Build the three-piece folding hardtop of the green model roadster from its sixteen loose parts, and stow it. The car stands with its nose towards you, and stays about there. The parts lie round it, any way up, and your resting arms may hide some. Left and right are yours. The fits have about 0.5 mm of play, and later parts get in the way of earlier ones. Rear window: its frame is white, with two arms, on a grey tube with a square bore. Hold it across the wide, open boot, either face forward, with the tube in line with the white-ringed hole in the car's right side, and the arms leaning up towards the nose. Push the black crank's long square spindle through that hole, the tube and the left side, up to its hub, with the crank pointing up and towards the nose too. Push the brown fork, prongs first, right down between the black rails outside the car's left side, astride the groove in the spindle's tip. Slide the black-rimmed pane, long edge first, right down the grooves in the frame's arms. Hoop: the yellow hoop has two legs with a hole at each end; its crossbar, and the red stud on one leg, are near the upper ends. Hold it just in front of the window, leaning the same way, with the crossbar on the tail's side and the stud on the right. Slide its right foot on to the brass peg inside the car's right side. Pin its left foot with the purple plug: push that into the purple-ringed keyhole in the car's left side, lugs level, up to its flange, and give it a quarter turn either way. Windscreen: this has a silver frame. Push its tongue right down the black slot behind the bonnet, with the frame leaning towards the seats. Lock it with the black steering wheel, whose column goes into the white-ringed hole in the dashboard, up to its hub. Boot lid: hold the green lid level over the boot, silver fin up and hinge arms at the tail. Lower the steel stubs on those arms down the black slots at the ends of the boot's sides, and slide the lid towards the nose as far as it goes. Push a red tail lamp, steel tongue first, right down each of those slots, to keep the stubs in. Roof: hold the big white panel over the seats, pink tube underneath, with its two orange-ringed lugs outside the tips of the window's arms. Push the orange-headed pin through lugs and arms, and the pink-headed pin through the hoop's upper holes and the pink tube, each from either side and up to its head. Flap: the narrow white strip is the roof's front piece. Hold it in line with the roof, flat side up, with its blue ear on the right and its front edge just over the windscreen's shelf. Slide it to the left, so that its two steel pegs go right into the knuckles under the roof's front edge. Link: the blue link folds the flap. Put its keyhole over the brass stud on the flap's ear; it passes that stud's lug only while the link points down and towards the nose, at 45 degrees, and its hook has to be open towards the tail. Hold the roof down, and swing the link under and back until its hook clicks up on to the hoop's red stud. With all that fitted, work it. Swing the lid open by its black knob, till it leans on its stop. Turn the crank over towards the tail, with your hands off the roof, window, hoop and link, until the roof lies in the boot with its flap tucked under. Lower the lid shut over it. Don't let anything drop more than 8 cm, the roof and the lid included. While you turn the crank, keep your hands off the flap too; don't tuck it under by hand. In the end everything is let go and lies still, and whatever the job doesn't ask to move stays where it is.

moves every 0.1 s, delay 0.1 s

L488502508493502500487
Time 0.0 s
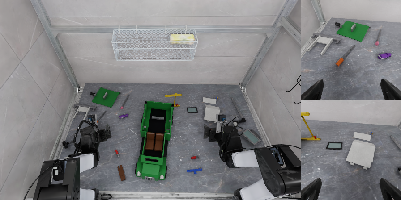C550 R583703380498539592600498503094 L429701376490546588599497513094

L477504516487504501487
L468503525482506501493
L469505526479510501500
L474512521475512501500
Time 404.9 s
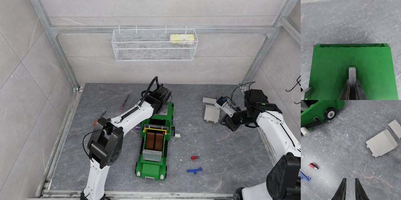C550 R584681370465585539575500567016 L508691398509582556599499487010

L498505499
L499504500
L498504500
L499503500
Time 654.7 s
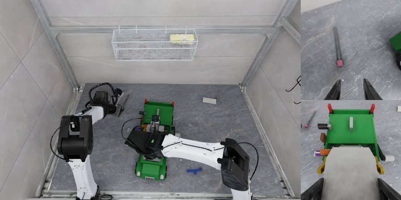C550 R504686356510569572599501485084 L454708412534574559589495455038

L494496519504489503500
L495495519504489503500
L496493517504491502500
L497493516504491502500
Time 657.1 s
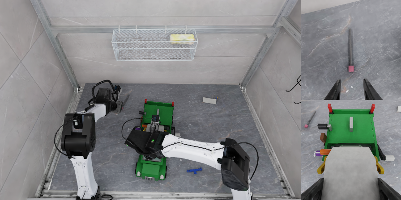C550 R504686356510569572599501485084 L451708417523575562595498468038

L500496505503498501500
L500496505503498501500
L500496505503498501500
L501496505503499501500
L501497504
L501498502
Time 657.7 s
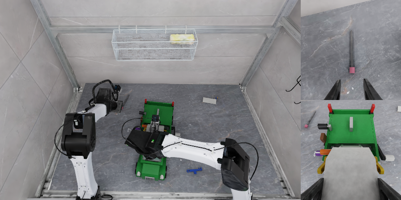C550 R504686356510569572599501485084 L451708418521574564595499469038

hold
hold
hold
L501508503
L502517505
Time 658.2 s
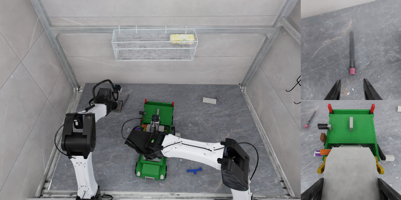C550 R504686356510569572599501485084 L451707419521573565595500469038

L502525506
L502528505
L502520504
L502515504
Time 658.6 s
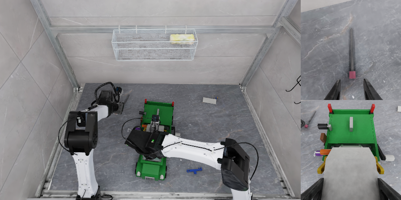C550 R504686356510569572599501485084 L451715421521574564595499469038

L502512504
L501513503
L500511502
L500509502
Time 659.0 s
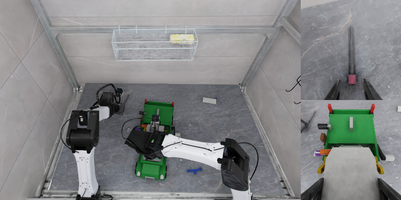C550 R504686356510569572599501485084 L452718422521573565595500469038

L500509502
L501510502
L501511502
L501509502
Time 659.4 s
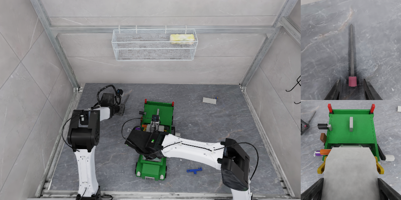C550 R504686356510569572599501485084 L452721422521573565595500469038

L500505502
L500502501
hold
hold
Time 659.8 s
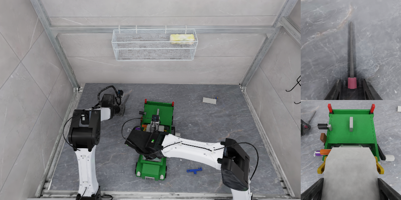C550 R504686356510569572599501485084 L452722422521573565595500469038

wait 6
L500501501500499500461
L500501501500499500461
L500500500500500500483
L500500500500500500488
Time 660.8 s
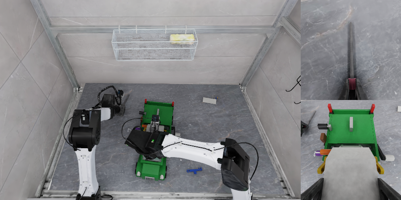C550 R504686356510569572599501485084 L452722423521573565595499470012

L500500500500500500488
L500500500500500500488
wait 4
L499489500
L499478500
L499467499
L499457499
L499444489501507500490
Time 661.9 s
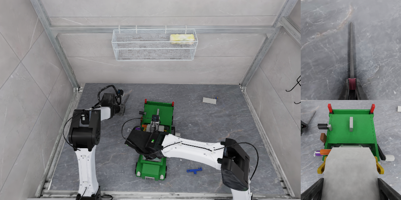C550 R504686356510569572599501485084 L452720422521575563595499470012

L499434482503513500490
L500435473504520499490
L501442467503525499490
L500455462501527499490
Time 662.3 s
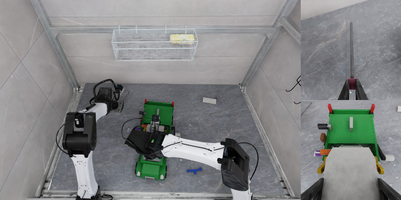C550 R504686356510569572599501485084 L453703418529573562591500458012

L503466457499528499490
L507469455499530499490
L508468455500530498490
L508466455501531498490
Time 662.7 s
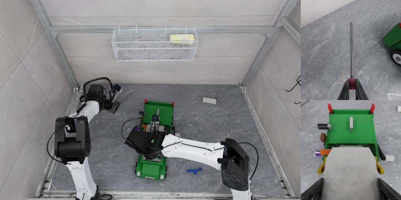C550 R504686356510569572599501485084 L452697408542574552578499438012

L508464456503530497490
L508464457503530497490
L508466455503530496490
L508468455503531496490
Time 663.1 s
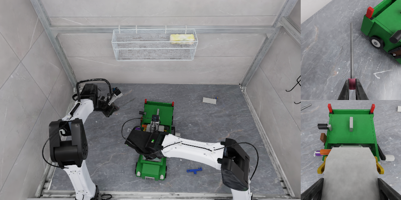C550 R504686356510569572599501485084 L453692399554575539560499420012

L508471453502530496490
L508473452502530495490
L508476451502530495490
L508479450501529494490
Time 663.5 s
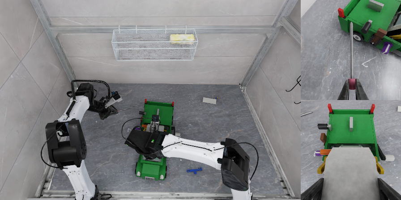C550 R504686356510569572599501485084 L454688390562575524536501407012

L507483450500529494490
L507487451499528493490
L507490455498525493490
L507493461497520493490
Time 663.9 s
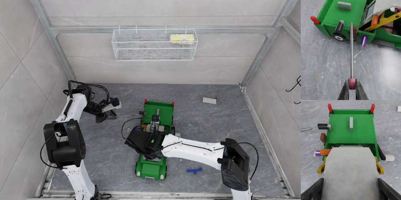C550 R504686356510569572599501485084 L455686380565575509510504401012

L507494466497517493490
L506494471497514493490
L505495473496511493490
L505494476496509494490
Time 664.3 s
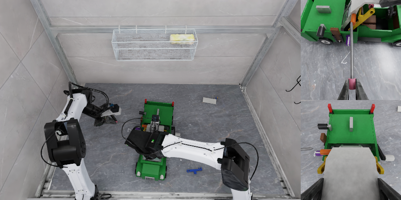C550 R504686356510569572599501485084 L456687374567574500495504400012

L504495478495507494490
L504498478495506494490
L504500478494506494490
L504500479493505495490
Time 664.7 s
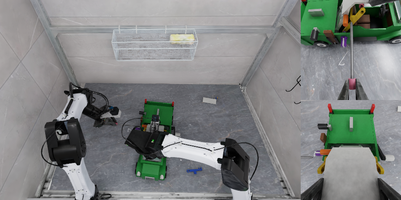C550 R504686356510569572599501485084 L456688373567574497489507401012

L504499479492503495490
L504498480492502495490
L504497481492501495490
L504496481492500495490
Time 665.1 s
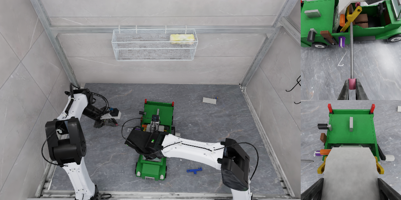C550 R504686356510569572599501485084 L456689372567574496486507401012

L504496482492500495490
L504496482492500495490
L504495483492500496490
L504495483492500496490
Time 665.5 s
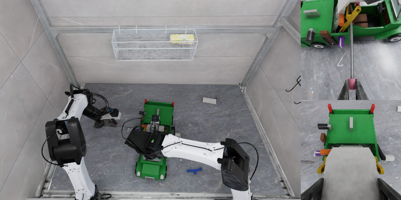C550 R504686356510569572599501485084 L456689372567574495486507401012

L503495483492500496490
L503495483492500496490
L503495483492500496490
L503495483492500496490
L503495483492500496490
L503495483492500496490
L503495484493500496490
L503496487494500496490
L502495491496499496490
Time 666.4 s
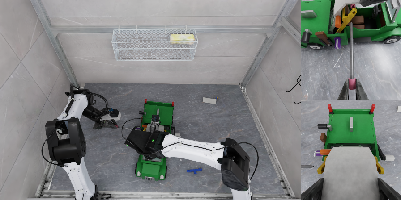C550 R504686356510569572599501485084 L457689369568573491485502401012

L502495494498499497490
L502495495498499497490
L502495496498499497490
L502495496499499497490
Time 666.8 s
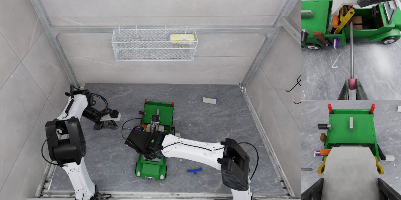C550 R504686356510569572599501485084 L457689368568572490485501401012

L502495496499499497490
L502495497499499497490
L502494497499499497490
L502494497499499497490
L505494497499499497490
L507494497498499497490
L510494496497498498490
L511493496497498498490
L510493496497498498490
L509493497498498498490
L506493498499498498490
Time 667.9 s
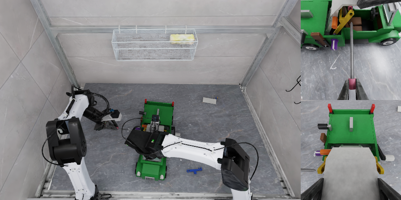C550 R504686356510569572599501485084 L458689368568572489486499401012

L506493498500498498490
L506493498
L506493498
L506491499
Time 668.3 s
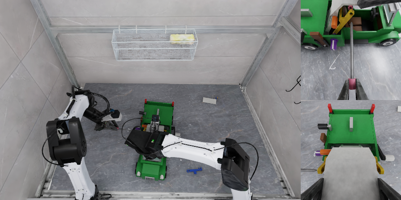C550 R504686356510569572599501485084 L458690367568572489487498401012

L506491499
L506491499
L506490499
L505491499
L506491499
L506491499
L506491499
L506491499
L505491498
L505491499
L503492499
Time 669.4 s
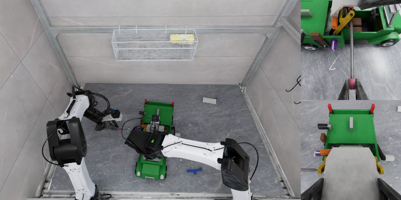C550 R504686356510569572599501485084 L458689367569572489487498401012

L503493499
L503494499
L503494499
L502494499
L502494499
L502494499
L502494499
L502494499506500498490
L502494499510500497490
L501496500509500498490
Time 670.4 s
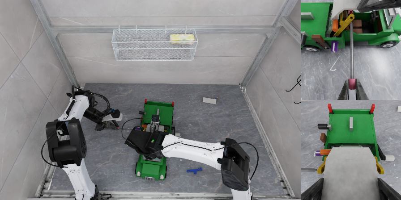C550 R504686356510569572599501485084 L459688366570571492488500401012

L500497504507500499490
L499499506505500499490
L498501504503500499490
L498501503
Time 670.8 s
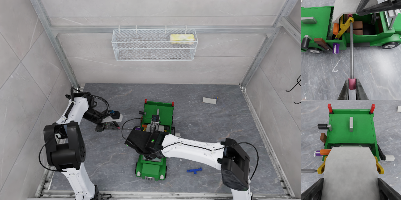C550 R504686356510569572599501485084 L460687367570571495488505401012

L498501502
L499500502
L499500502
L498500502
L498500502
L498500502
L499500502
L498500502
L498500502
L498501502
L498500502
L498500502
L498500502
L498500502
L498500502
hold
R501502500499500499490 L502501501
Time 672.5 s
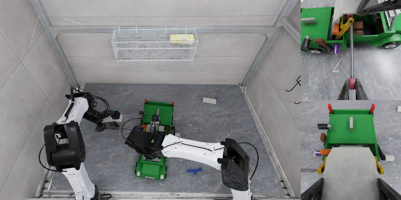C550 R504686356510569572599501485084 L460687367571571495487506401012

R503504499499500498490 L504501501
R503504499 L505501500
R503504499 L505501500
R503504499 L506500499
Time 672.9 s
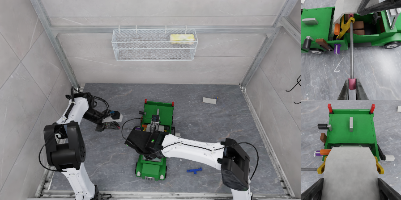C550 R504686356510569572599501485084 L460688367571571496487507401012

R503504499 L507499499
R503504499 L506499498
R503504499 L505498499
R503504499 L503499499
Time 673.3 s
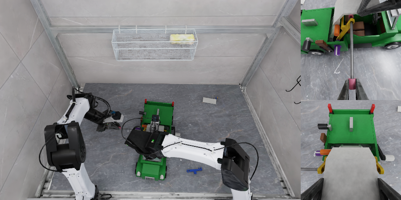C550 R504686356510569572599501485084 L461688367571571496487508401012

R503504499 L503499499
R503504499 L503499499
R503504499 L503499499
R502503499 L503499498
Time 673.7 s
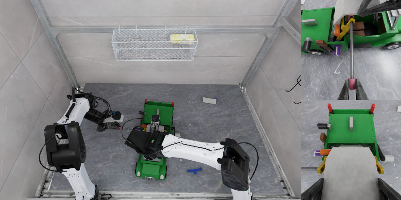C550 R504687355510569572599500485084 L461688367571571496487508401012

R502502500 L503499498
R502502500 L503499499
R502502500 L502499499
R501502500 L502499499
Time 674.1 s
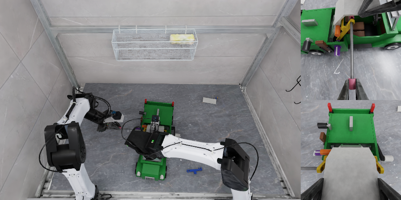C550 R504687355510569572599500485084 L461688367571571496487507401012

R501502500 L502499499
R501502500 L502499499
R501502501 L502499499
R501502501
hold
R501502500
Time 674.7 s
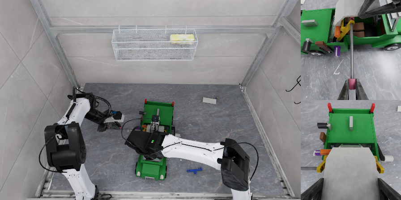C550 R504687355510569572599500485084 L462687367571571496488507401012

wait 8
R500500501 L503500499497501501490
R500499501 L505499499494501501490
R499498501 L506499498493501502490
R499498501 L506500499494500502490
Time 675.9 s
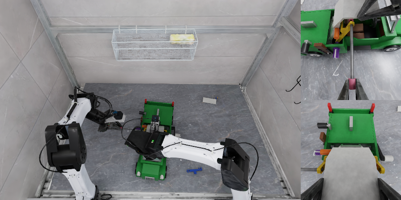C550 R504687355511569572599500485084 L463687367570571495487506401012

R499498501 L507502497493500501490
R499498501 L507503497494500500490
R499498501 L507503498495500500490
R499498501 L508502498495500500490
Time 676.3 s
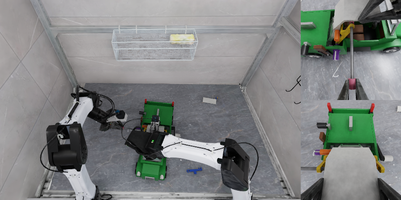C550 R504687355511569572599500485084 L465687367569572494487504401012

R499499501 L508502498496500500490
L509502498497500499490
L510502498497500499490
L508502498497500499490
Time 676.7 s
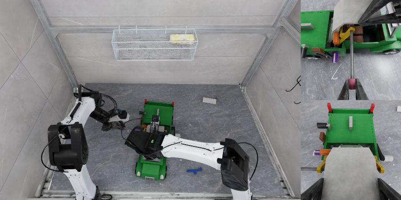C550 R504687355511569572599500485084 L468687366569572492487502401012

L508501498
L508501498
L508501498
L508501498
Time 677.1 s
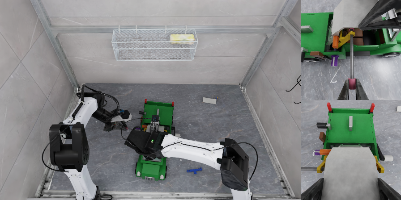C550 R504687355511569571599500485084 L470687366569572491486501401012

L508500498
L508500498
L509500498
L511499498500500499490
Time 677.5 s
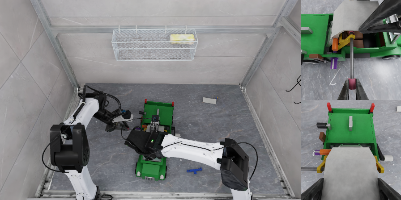C550 R504687355511569571599500485084 L471687366569572491488500401012

L513499498500501498490
L514499498
L517498497499502498490
L520498497499502497490
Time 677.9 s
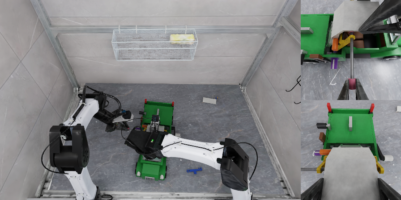C550 R504687355511569571599500485084 L471687366569572493488501401012

R500500500 L500500500500500500490
hold
hold
hold
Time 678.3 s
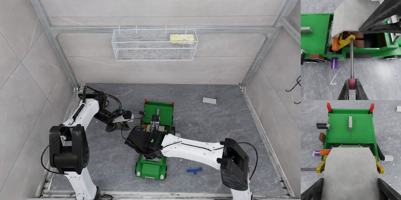C550 R504686356511569571599500485084 L471687366569572493489501401012

hold
R500500500
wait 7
L500500500
L500500500500500500490
hold
hold
hold
hold
hold
R500500500500500500514 L498501501500500501490
R500500500500500500511 L496503502501499502490
R500500500500500500510 L496503502
R502502500 L496503503
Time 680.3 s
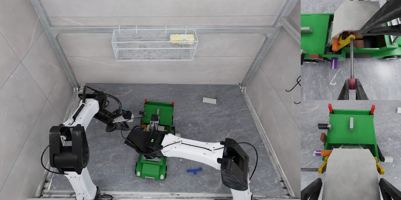C550 R503685356511569572599499486093 L472687365569572493489501401012

R501500494 L496503503
R500496489 L496503503
R499491485 L496503503
R500490483 L496503503
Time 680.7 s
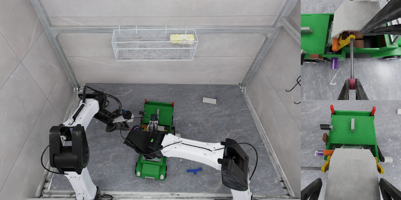C550 R502684354510568572599499488093 L472687365569572493489501401012

R503491484499503501500 L498501501501500501490
R505492486499503501500 L500500500
R505493488499504501500 L501499500500501500490
R505495491500504501500
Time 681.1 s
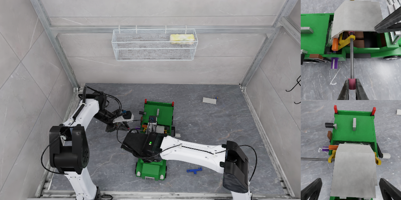C550 R501681350510569572599498488093 L472687366569572493489501401012

R505494492500503502500
R505496492500503501500
R505495491500503502500
R504493490500503502500
